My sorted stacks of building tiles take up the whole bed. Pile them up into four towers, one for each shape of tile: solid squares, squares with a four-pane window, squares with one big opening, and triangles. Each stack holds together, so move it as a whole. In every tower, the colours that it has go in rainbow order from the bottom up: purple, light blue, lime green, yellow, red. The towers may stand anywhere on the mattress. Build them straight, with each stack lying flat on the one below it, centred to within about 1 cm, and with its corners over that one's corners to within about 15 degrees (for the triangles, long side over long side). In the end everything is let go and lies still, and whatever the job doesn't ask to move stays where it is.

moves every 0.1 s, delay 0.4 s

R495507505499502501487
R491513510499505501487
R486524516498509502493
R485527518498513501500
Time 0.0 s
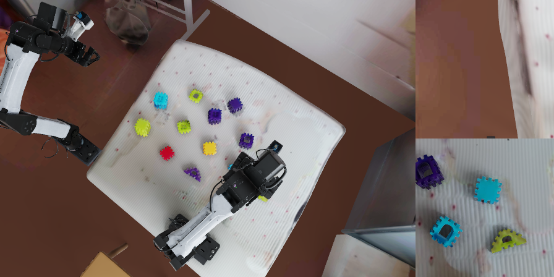C572 R540734301531587537578499438095 L397735407529588539580500440095

R487526518499516500500
R490525518500520500500
R491526518500522500500
R491526518500523501500
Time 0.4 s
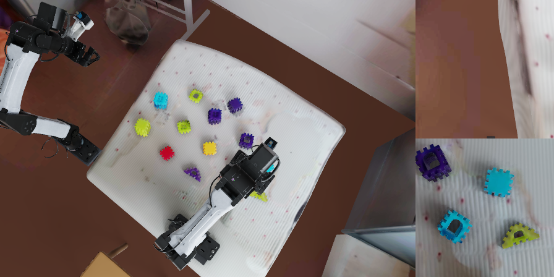C572 R535743305527591532577500436082 L397735407529588539580500440095

R495532515499523502500
R498538513498524503500
R500538509498523503500
R501538508499521502500
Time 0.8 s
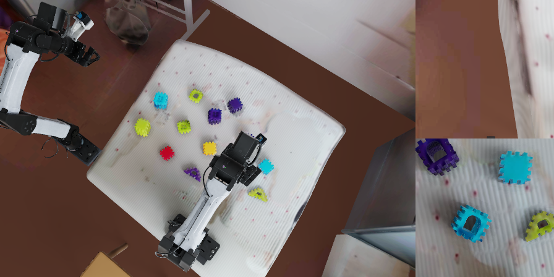C572 R528752311529592526568499426082 L397735407529588539580500440095

R502539506499520502500
R503541505499520502500
R503528505500515501500
R504525504500512500500
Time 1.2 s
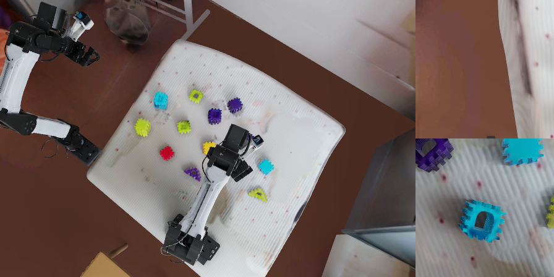C572 R526765315527595516552499415082 L397735407529588539580500440095

R504521504501510499500
R503524502499509500500
R503524500498508500500
R503519501499506500500
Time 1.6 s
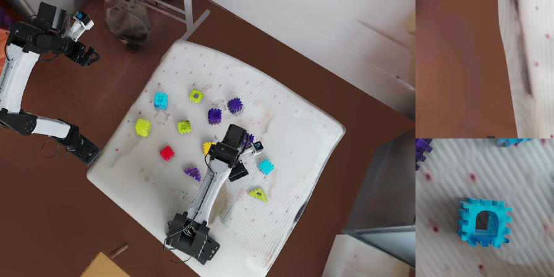C572 R526776316526596511538500408082 L397735407529588539580500440095

R502514500499505499500
R502511500499504499500
R502511499498503499500
R502512498498502499500
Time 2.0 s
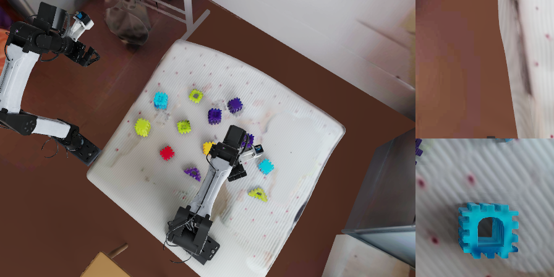C572 R526783316525596509531501405082 L397735407529588539580500440095

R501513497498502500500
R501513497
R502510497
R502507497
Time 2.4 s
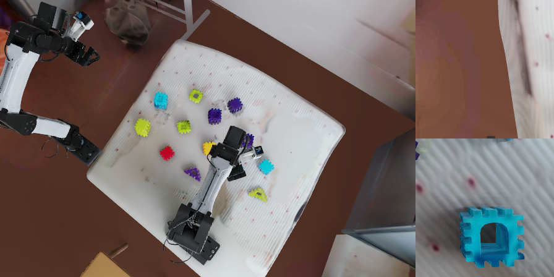C572 R526785317525596509529502404082 L397735407529588539580500440095

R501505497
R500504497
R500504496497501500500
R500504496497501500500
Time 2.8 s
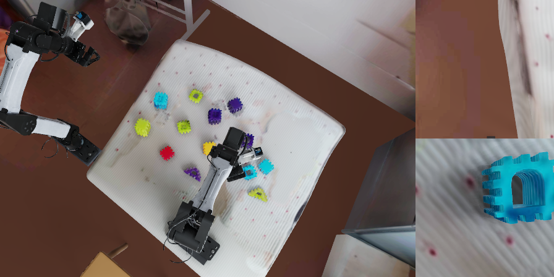C572 R526788317525596509529502404082 L397735407529588539580500440095

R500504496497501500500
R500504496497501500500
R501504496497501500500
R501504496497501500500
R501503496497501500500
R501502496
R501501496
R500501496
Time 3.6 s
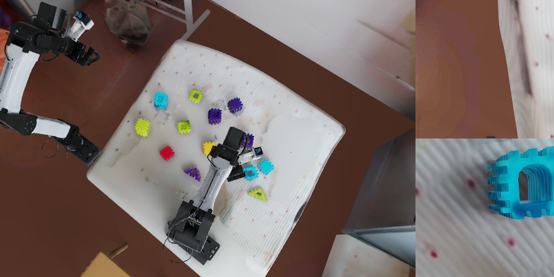C572 R526788317525596509528502404082 L397735407529588539580500440095

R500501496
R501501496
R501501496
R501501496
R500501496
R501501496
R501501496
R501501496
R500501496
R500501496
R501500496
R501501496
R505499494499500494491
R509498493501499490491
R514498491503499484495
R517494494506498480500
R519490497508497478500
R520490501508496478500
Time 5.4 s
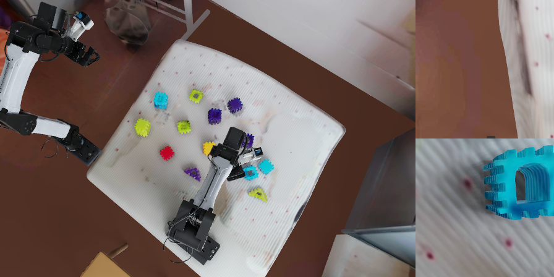C572 R527790315527596507528499404074 L397735407529588539580500440095

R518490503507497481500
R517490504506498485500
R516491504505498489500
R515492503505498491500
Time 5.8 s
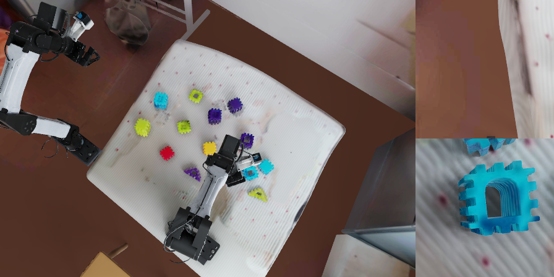C572 R530791311541590510529498404074 L397735407529588539580500440094

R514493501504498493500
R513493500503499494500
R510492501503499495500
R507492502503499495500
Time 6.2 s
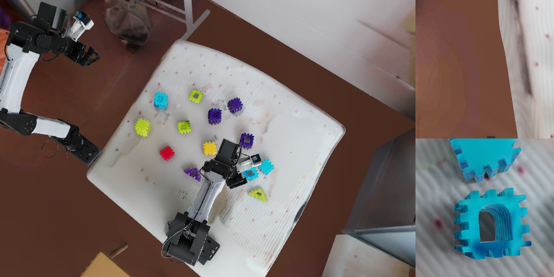C572 R533792312549586514531498405074 L397735407529588539580500440094

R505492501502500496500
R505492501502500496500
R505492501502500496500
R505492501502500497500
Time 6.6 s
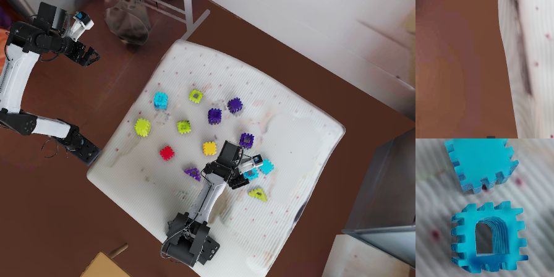C572 R535792311551585515531498405074 L397735407529588539580500440094

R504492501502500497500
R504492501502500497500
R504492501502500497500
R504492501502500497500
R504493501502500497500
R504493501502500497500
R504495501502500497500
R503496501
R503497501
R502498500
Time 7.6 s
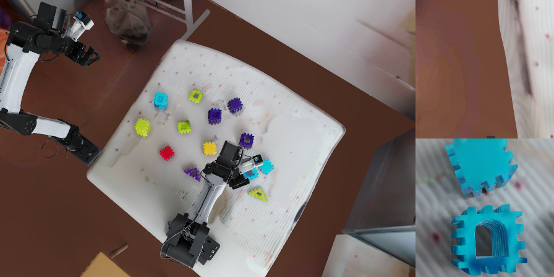C572 R535791311552584516531498405074 L397735407529588539580500440094

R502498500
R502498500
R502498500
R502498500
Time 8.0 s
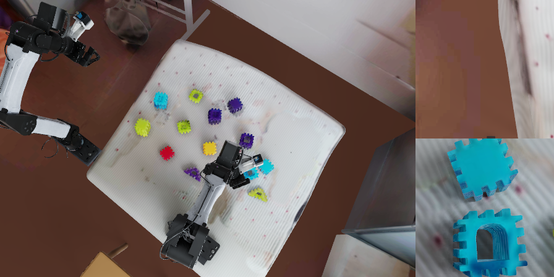C572 R536790312553583517532499405074 L397735407529588539580500440094

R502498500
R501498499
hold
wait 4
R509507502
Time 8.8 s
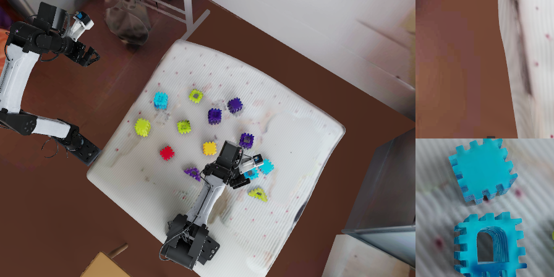C572 R536790312554582517532499405074 L397735407529588539580500440094

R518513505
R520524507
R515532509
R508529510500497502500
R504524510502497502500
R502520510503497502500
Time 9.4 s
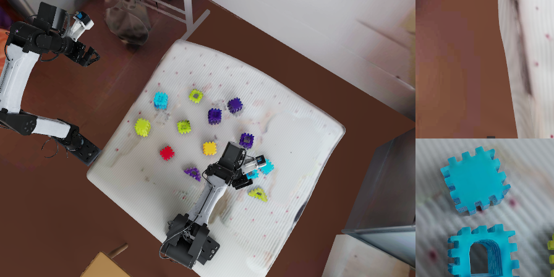C572 R541792311556581516529498404074 L397735407529588539580500440094

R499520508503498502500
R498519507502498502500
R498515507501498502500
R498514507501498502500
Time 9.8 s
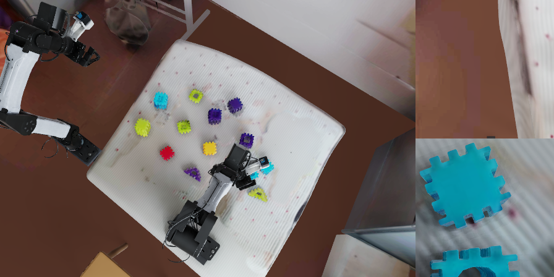C572 R543800312556582515530497405074 L397735407529588539580500440094

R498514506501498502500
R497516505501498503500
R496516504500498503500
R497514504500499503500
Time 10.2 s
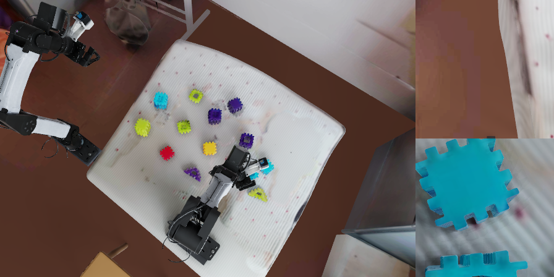C572 R544803312556581516530498405074 L397735407529588539580500440094

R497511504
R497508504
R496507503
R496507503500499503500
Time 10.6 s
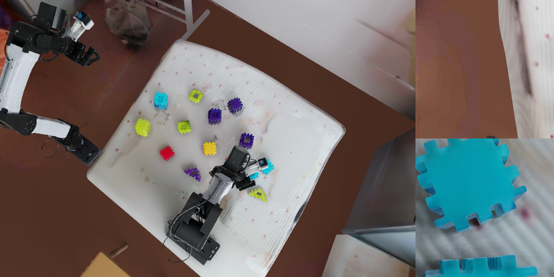C572 R544806312556581516531498405074 L397735407529588539580500440094

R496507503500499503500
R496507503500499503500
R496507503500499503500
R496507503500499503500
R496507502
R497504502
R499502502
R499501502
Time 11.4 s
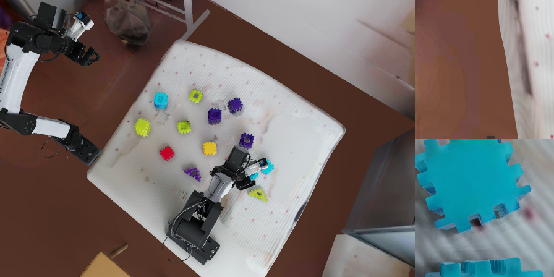C572 R544807313555582516531498405074 L397735407529588539580500440094

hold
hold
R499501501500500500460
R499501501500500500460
